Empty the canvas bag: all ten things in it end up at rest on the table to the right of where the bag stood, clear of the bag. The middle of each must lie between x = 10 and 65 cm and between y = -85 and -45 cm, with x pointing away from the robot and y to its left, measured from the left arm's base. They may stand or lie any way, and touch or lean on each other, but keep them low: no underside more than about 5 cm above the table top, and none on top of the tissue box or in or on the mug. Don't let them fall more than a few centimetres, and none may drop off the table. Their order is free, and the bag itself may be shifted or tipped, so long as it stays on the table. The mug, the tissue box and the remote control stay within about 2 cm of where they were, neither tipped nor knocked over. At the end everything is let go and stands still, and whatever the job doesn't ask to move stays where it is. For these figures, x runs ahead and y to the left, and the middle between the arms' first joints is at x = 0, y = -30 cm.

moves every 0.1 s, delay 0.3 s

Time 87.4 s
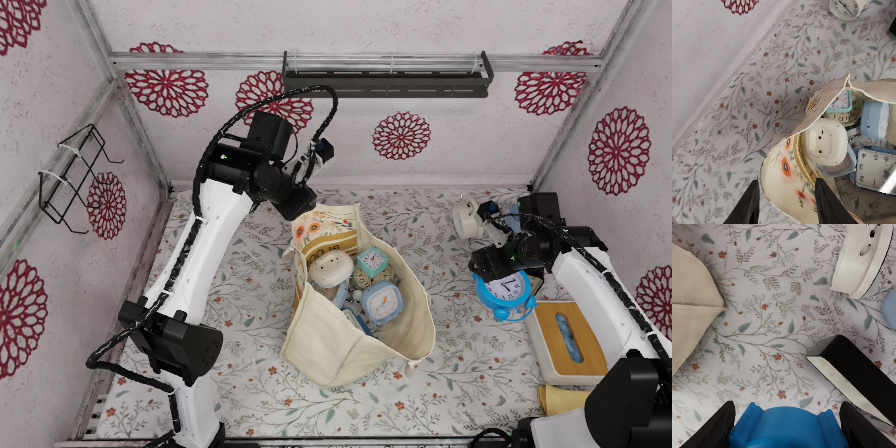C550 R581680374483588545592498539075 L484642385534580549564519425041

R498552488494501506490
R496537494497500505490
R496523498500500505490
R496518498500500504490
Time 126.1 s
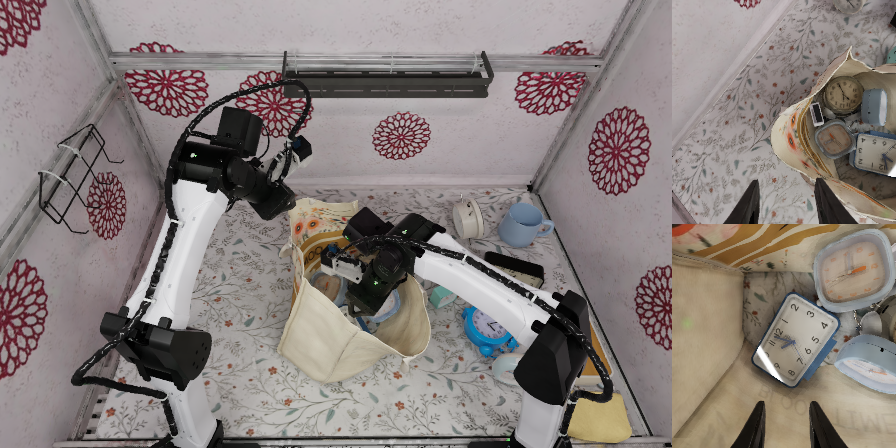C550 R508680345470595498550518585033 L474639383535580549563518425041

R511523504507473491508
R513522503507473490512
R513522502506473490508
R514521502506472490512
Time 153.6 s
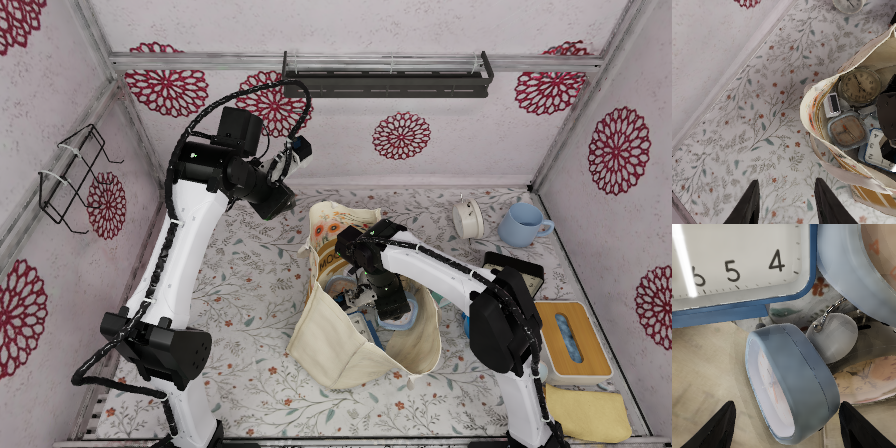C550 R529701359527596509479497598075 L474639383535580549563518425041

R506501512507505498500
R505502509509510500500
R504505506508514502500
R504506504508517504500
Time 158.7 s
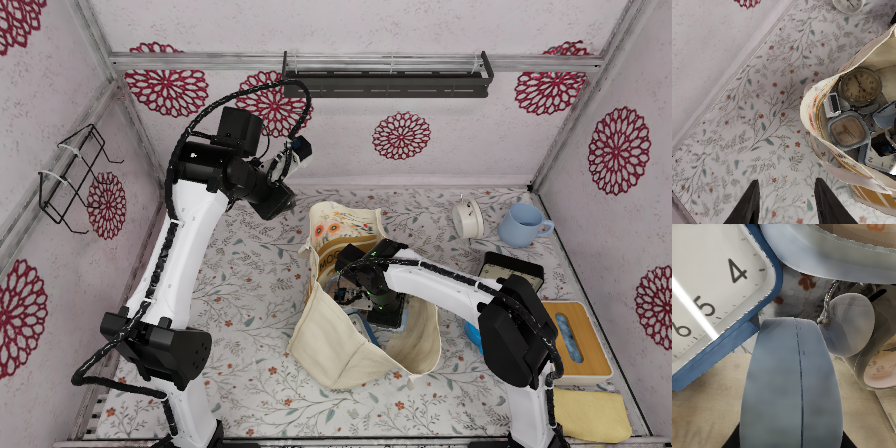C550 R530704354525596512525481595039 L474639383535580549563518425041

R502501499
R503503500
R502502500
hold
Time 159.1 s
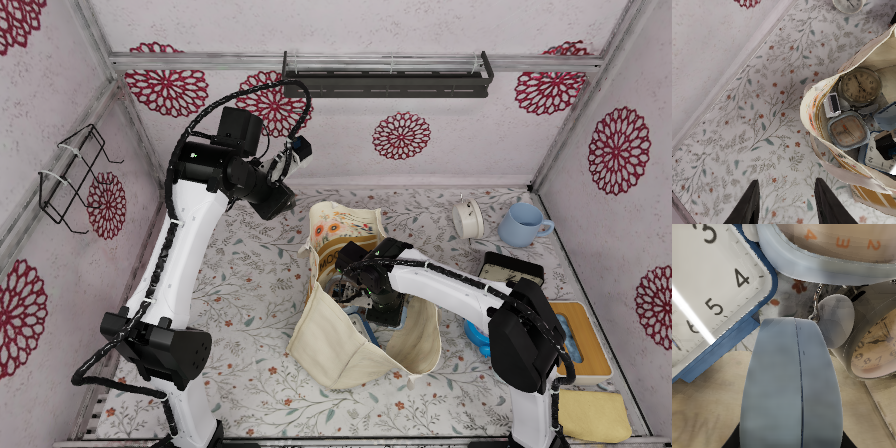C550 R528701353522596515526479594039 L474639383535580549563518425041

hold
R494496500505518506490
R487491499510535513490
R481484497512545518490
R477477495512548522490
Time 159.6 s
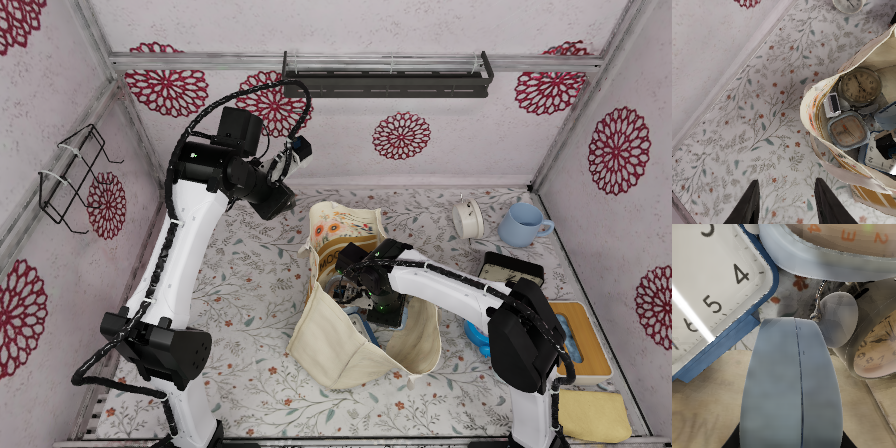C550 R529701353522596515528479594039 L474639383535580549563518425041

R476469491509543524490
R476462488507537525490
R475445487506526526490
R474429488507516528490
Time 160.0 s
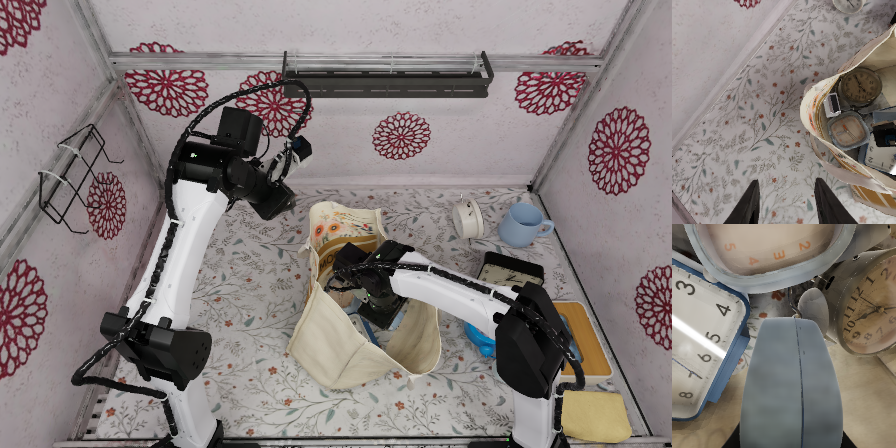C550 R526698352516597519563475573039 L474639383535580549563518425041

R482417486509507527490
R493414483509502525490
R505416479509498522490
R512420477509496519490
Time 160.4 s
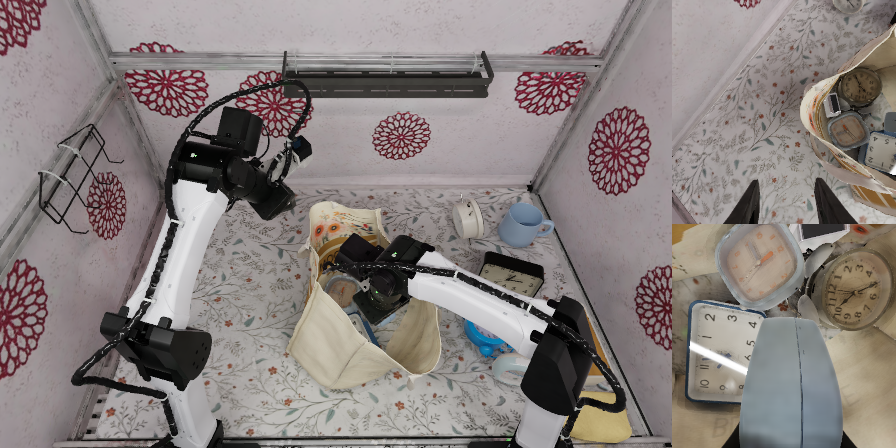C550 R520682349499597525584487553039 L474639383535580549563518425041

R521424476510496517490
R527427476510496515490
R540434480510501513490
R549441485510505511490
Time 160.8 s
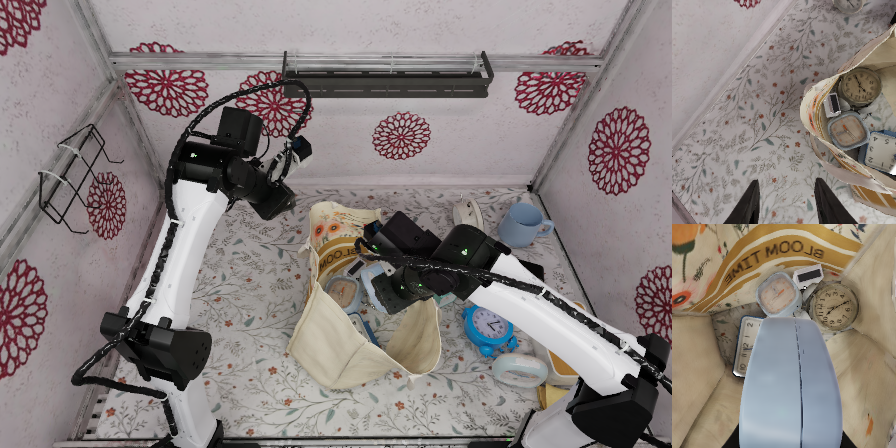C550 R523655343478590537585500552039 L474639383535580549563518425041

R561461495508512507490
R566477502505517504490
R563505508499520500490
R557528510494521497490
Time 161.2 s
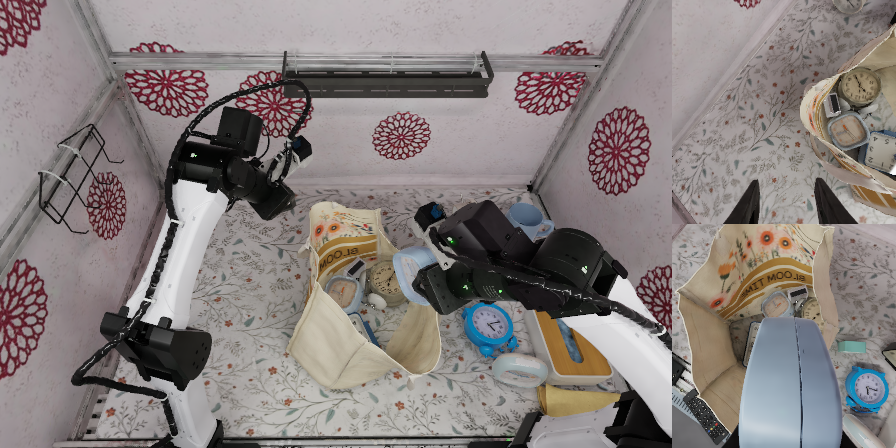C550 R537634335467582548587506549039 L474639383535580549563518425041

R542553508486517495490
R529565506482514496490
R514571505479509498490
R504572505478507500490
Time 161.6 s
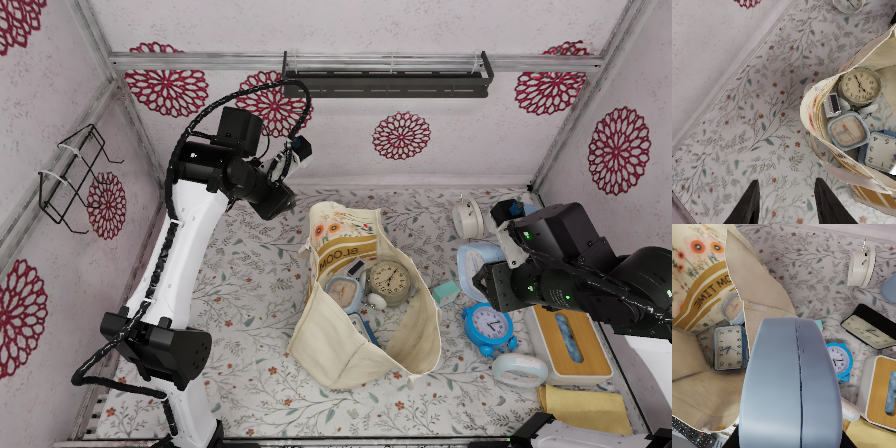C550 R562636336482583553597505525039 L474639383535580549563518425041

R496572506478506503490
R491574506476505504490
R490576503475506504490
R489576501474506503490
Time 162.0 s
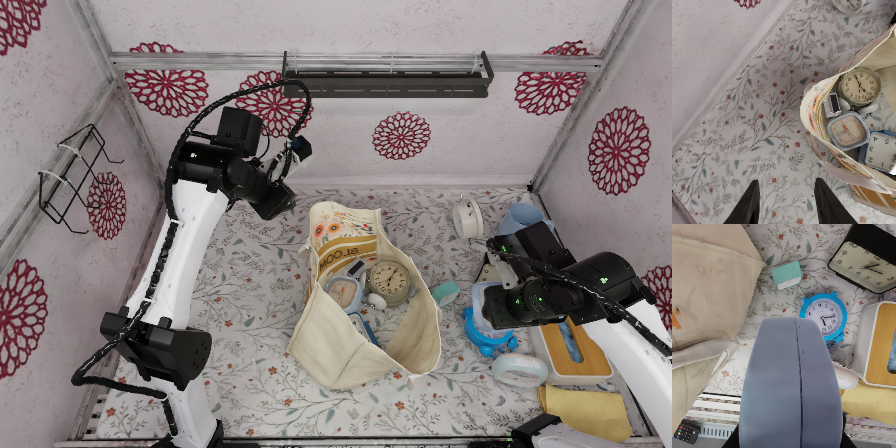C550 R571662333496595529599501510039 L474639383535580549563518425041

R491566497475505502490
R494557494477505500490
R494541497486504502490
R495530499493503502490
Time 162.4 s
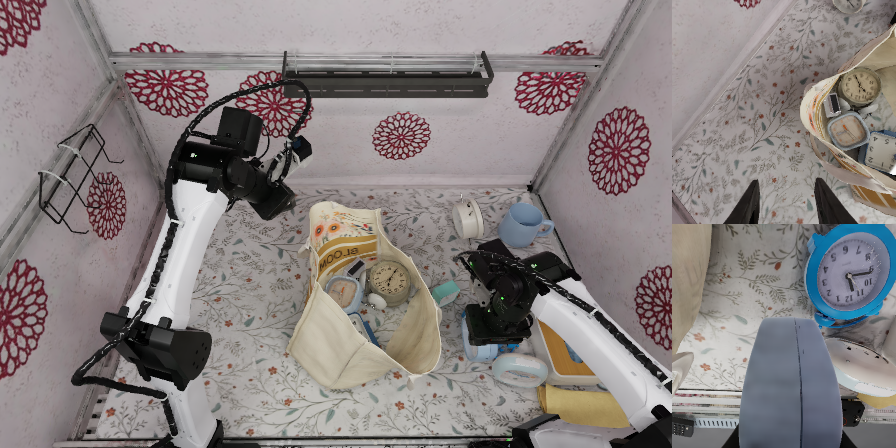C550 R571688331500600498600500504039 L474639383535580549563518425041

R495518503498502503490
R495513504499502503490
R496509503499501503490
R496507501498501503490
